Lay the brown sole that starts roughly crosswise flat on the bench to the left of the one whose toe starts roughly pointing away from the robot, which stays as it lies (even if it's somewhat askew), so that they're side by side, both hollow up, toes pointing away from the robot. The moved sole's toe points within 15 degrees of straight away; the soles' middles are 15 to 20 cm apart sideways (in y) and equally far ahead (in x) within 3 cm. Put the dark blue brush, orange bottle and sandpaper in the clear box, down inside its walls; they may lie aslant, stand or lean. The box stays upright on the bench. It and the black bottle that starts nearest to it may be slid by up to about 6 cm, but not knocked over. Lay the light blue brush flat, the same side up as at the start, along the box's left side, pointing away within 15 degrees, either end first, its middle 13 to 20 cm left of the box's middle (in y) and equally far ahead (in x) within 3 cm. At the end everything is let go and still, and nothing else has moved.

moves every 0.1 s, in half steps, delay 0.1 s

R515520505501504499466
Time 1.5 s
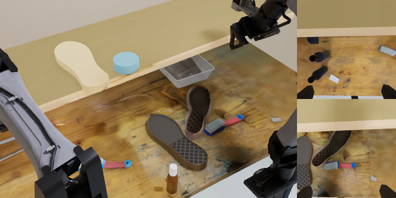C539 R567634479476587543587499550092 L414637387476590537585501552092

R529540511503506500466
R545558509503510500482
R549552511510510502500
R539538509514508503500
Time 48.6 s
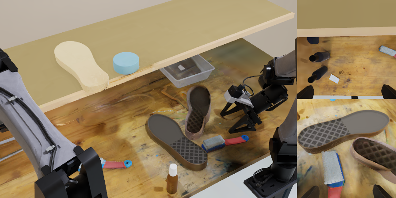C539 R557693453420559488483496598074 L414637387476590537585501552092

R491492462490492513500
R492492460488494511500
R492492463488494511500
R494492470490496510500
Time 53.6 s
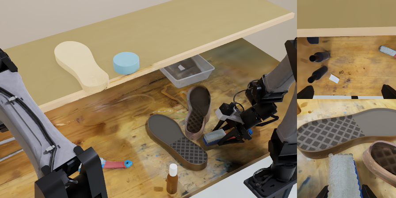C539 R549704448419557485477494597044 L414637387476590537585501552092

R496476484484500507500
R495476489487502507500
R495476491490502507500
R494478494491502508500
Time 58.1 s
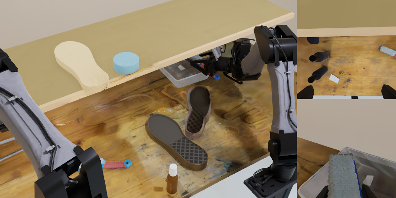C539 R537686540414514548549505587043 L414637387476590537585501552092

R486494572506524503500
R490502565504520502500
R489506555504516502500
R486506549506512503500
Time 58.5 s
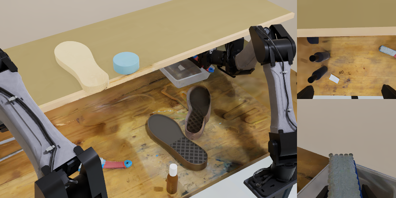C539 R534684547415513551552505585043 L414637387476590537585501552092

R484510544504510502500
R482514539504508499500
R477522536503506497500
R475530535504506493500
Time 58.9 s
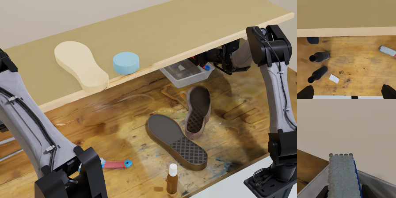C539 R531685550414514550551506586043 L414637387476590537585501552092

R470546529502506487500
R468558522499506482500
R477550519502508484500
R481550518503508483500
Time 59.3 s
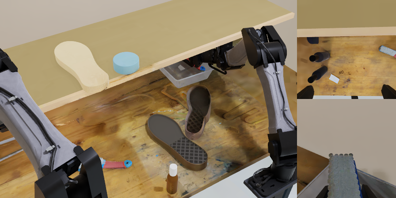C539 R525689552413520546548507588043 L414637387476590537585501552092

R485548519505508485500
R487544521506508486500
R488540520507506487500
R491534520509508489500
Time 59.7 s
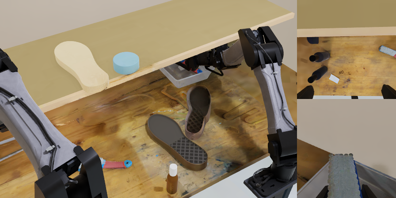C539 R522695550413527542546508589043 L414637387476590537585501552092

R492528521510508490500
R492526521511508492500
R491526522513508493500
R490528521513508493500
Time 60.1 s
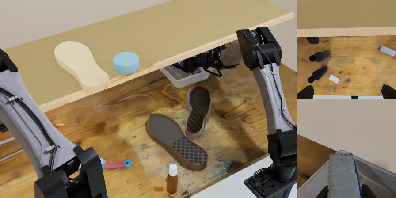C539 R521697550413529540544508589043 L414637387476590537585501552092

R491526522513508493500
R494520523513508496500
R495512524514508495500
R497510525516510496500
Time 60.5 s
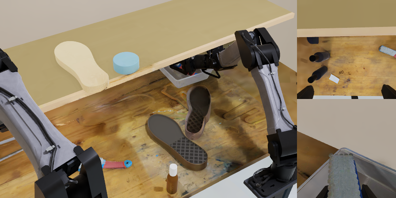C539 R519699549413531539543508590043 L414637387476590537585501552092

R498508527514510497500
R499508525514510497500
R499508525514510497500
R499510525514510497500
R499510525514510497500
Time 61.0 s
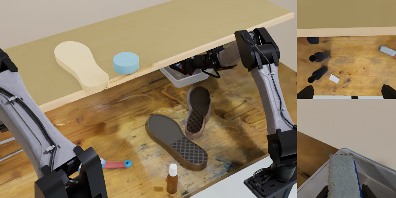C539 R519699549413531539543507590043 L414637387476590537585501552092

R500506523514510497500
R500494520514508500500
R500482517516504502500
R500480514513502502500
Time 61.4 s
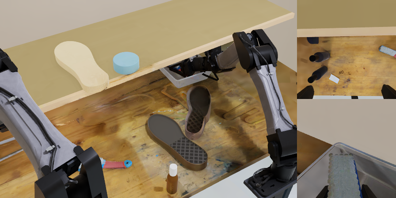C539 R519703551416532543547505588043 L414637387476590537585501552092

R500486508507500502500
R500492503
hold
hold
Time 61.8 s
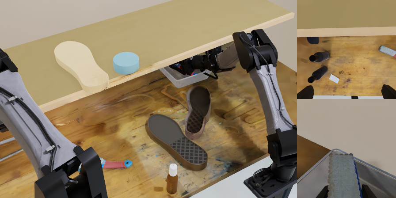C539 R519700553416530545547501588043 L414637387476590537585501552092

hold
hold
R501502499499500501516
R501502499499500501516
R500502497499500501511
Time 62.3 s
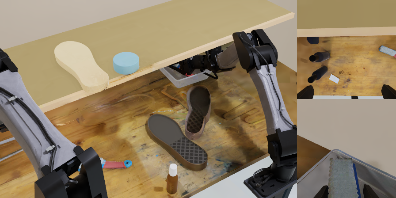C539 R519700553416529545547501588053 L414637387476590537585501552092

R500504497
R500504497
R502504496
R507476499501502504500
R510448502507504510500
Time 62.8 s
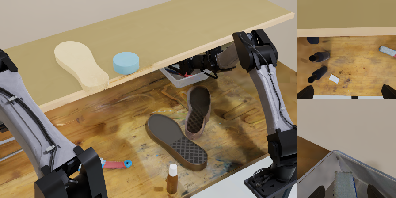C539 R519700553416529545547500588058 L414637387476590537585501552092

R518426507511510517500
R522402512515514524500
R535380508521518527500
R549362505526520530500
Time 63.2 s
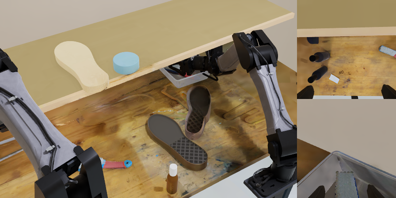C539 R520699552415524548549503587058 L414637387476590537585501552092

R565372487525520523500
R574390473522520517500
R563414476517516512500
R559432469514514506500
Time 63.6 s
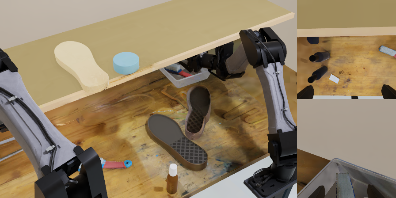C539 R528689548417513555555502583058 L414637387476590537585501552092

R560446459510514502500
R560456453507514499500
R558458447507516496500
R554462443507518493500
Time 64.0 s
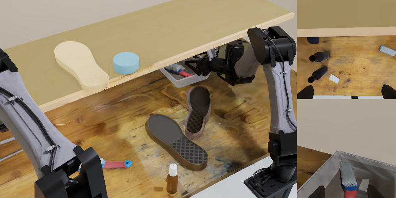C539 R537688539420514559560504580058 L414637387476590537585501552092

R548470440504518490500
R538478439502520487500
R530484441499520484500
R524492444496520484500
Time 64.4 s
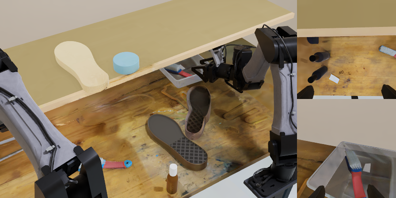C539 R542688528424519562564504577058 L414637387476590537585501552092

R518496449496520484500
R511502454493518484500
R509504458492516486500
R511500468493516487500
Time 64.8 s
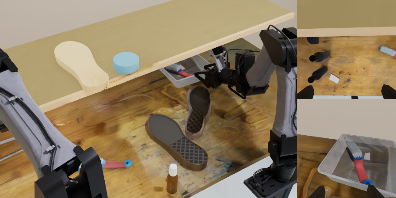C539 R543689519430526567570503572058 L414637387476590537585501552092

R512498480496514490500
R510498482497512491500
R506500480496510493500
R503498477496508493500
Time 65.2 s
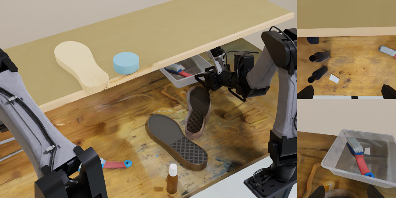C539 R544690517435530570573502568058 L414637387476590537585501552092

R500494477496508493500
R500492477496508496500
R502494479496508496500
R505496485496508496500
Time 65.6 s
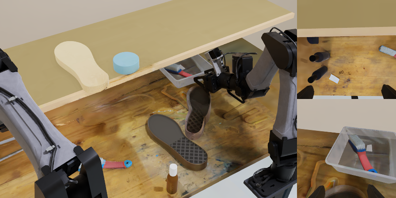C539 R543690514435532570574501568058 L414637387476590537585501552092

R507496490497508497500
R509494492497506497500
R509492492499506499500
R506492492
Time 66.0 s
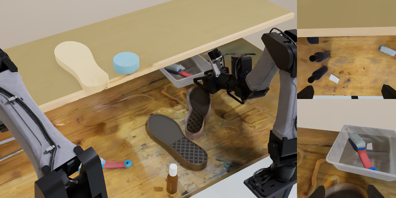C539 R543690513437533570574501567058 L414637387476590537585501552092

R506490492
R504490493
R503496497
hold
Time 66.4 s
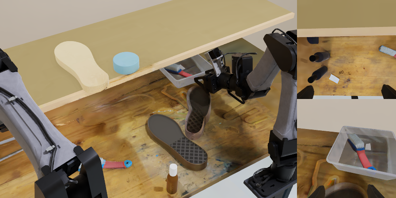C539 R543688513438533572576500565058 L414637387476590537585501552092

R501506499
hold
hold
hold
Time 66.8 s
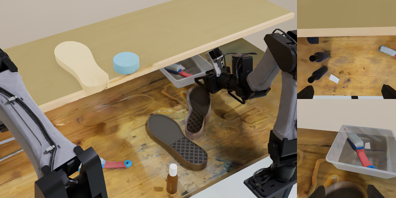C539 R544689512439533572576500565059 L414637387476590537585501552092

hold
R488506473494502497506
R476512446490506493506
R466512424487506490500
R468506426489508491500
R483506444490510493500
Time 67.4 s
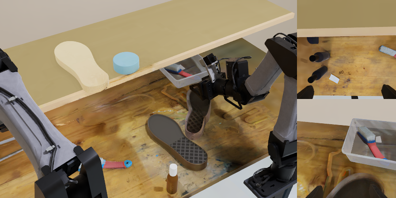C539 R537690501439539569575501566064 L414637387476590537585501552092

R488512445489512491500
R486514439487512490500
R484512440490512490500
R486510439490512490500
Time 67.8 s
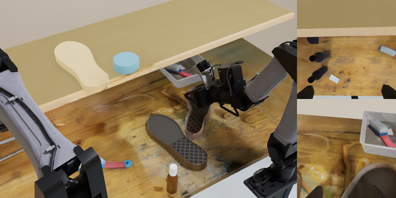C539 R532691489441545567575501566064 L414637387476590537585501552092

R490514438490514490500
R490514435490514490500
R492512431490514490500
R494512431490516490500
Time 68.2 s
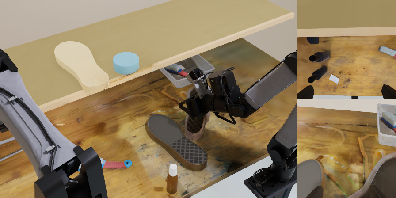C539 R526691476443549565576501565064 L414637387476590537585501552092

R497510431492516491500
R504510429492516491500
R510510429495518491500
R511508431496518493500
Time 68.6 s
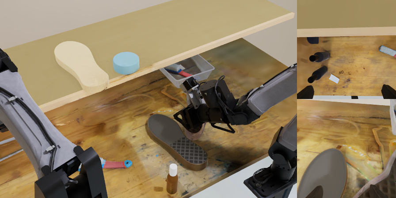C539 R522691462444553564576502565064 L414637387476590537585501552092

R517504431499518493500
R523500434502518496500
R524492435504518499500
R525490437506516500500
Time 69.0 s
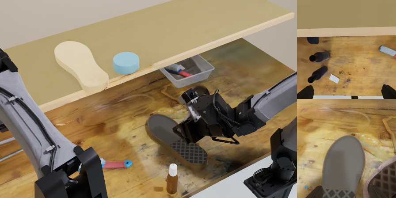C539 R521691448444554563576502565064 L414637387476590537585501552092

R525490437507514502500
R524486438508512503500
R521484438510508507500
R517480440513504510500
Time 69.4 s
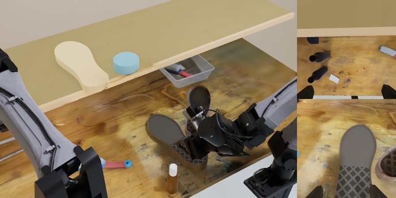C539 R524692432442553562573501568064 L414637387476590537585501552092

R514478437512500513500
R512478466513506510500
R511484465513502510500
R511490456515496510500
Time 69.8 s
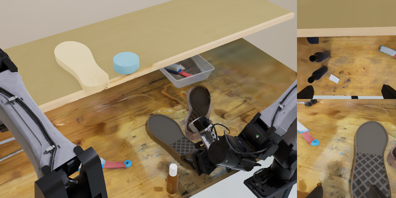C539 R525690421436548560570504572064 L414637387476590537585501552092

R510494432517486512500
R508494459514494509500
R501498466513498507500
R494498467513500507500
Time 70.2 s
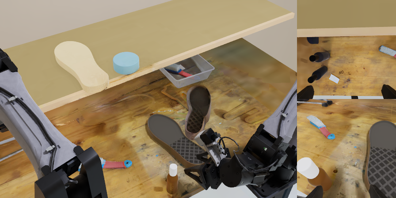C539 R526691410428543554561505579064 L414637387476590537585501552092

R490500455514496506500
R485494459511498509500
R481490468508502509500
R479490478507504507500
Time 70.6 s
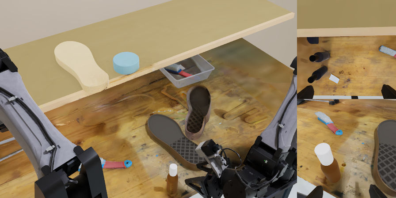C539 R525693403425541551557502582064 L414637387476590537585501552092

R478490483506506506500
R479490487507506504500
R482492487507504504500
R485494490508504503500
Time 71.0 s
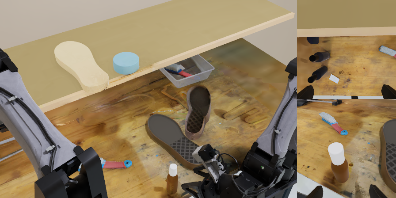C539 R523693400425541551558504582064 L414637387476590537585501552092

R486496491510504502500
R485494490510504502500
R487492493510504502500
R492492500510504502500
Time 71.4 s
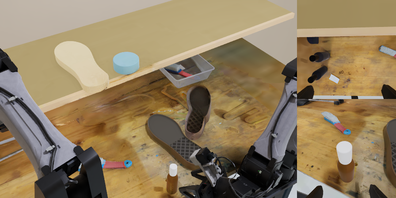C539 R521694397425541551558504582064 L414637387476590537585501552092

R496494504511504503500
R497494506513504502500
R497494506511504500500
R497494506511504500500
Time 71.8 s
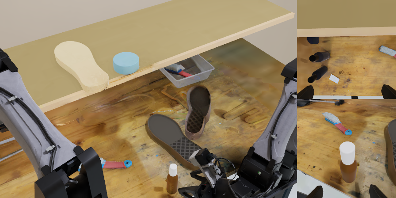C539 R520694397425541552558504581064 L414637387476590537585501552092

R497494506508502500500
R500496506508502500500
R503498506507500499500
R501500504
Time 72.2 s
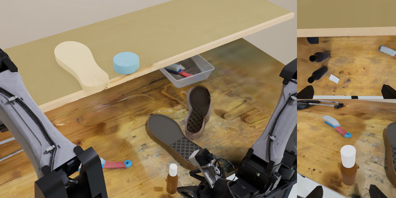C539 R520693397425538554559503581064 L414637387476590537585501552092

hold
hold
hold
R479508509500498500500
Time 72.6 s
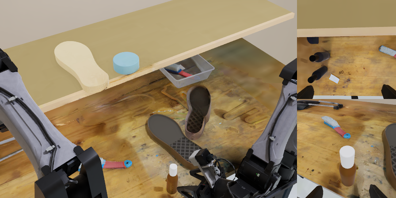C539 R520693397425537554559502581064 L414637387476590537585501552092

R459516518499496501500
R453524526
R454530524494496500500
R459522512491492503500
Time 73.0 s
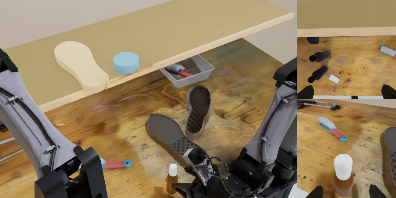C539 R516696403427536558561497579064 L414637387476590537585501552092

R463518505490492504500
R472516502490492504500
R477516502490494504500
R483512500489494503494
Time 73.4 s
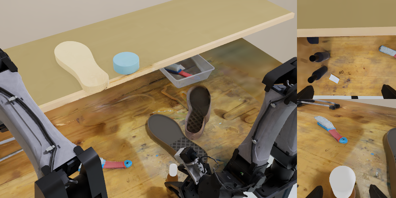C539 R512697405426536557560496580064 L414637387476590537585501552092

R489510497489494503494
R493508493489494503489
R494508494491494503489
R496508496491496503489
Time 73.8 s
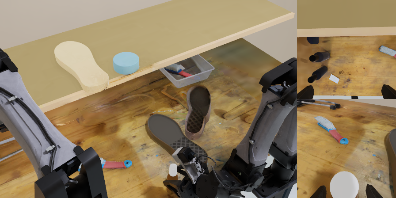C539 R511698405426536557560497580050 L414637387476590537585501552092

R497508494491496503489
R496508496491496503489
R496504496493498501489
R497502497496498501489
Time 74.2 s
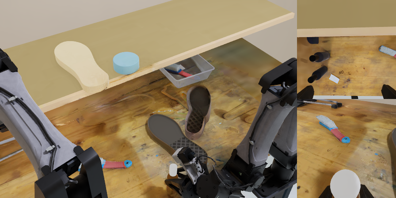C539 R510699405425537554559500581034 L414637387476590537585501552092

R499500499499500501489
R499498499499500501489
R499498499499500501494
R500498500500500500494
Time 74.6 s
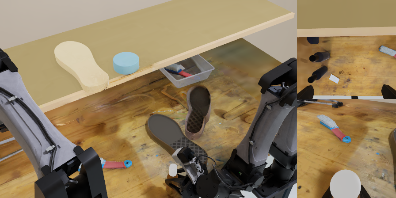C539 R510699405425538554558500581032 L414637387476590537585501552092

R501488501501500499494
R506478503502500496504
R514458500
R521440496503504497500
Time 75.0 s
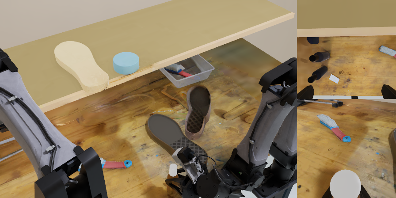C539 R511698405425539554558499582032 L414637387476590537585501552092

R521442491501504501500
R517456486
R519470490503506503500
R517470495504506504500
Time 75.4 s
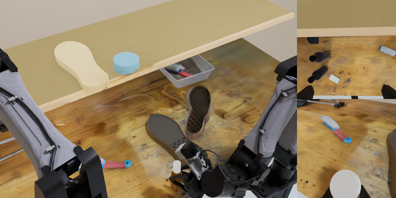C539 R514694403425542552557499582032 L414637387476590537585501552092

R511462495503506509500
R510456493501506513500
R506456494501508513500
R503458497501508513500
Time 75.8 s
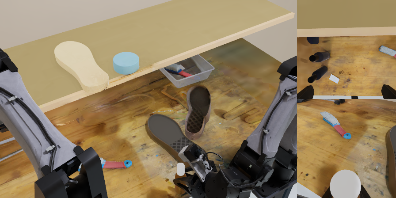C539 R516694401425543551556499583032 L414637387476590537585501552092

R501460501503508511500
R500462503503508511500
R500462503504506513500
R497462503504506513500
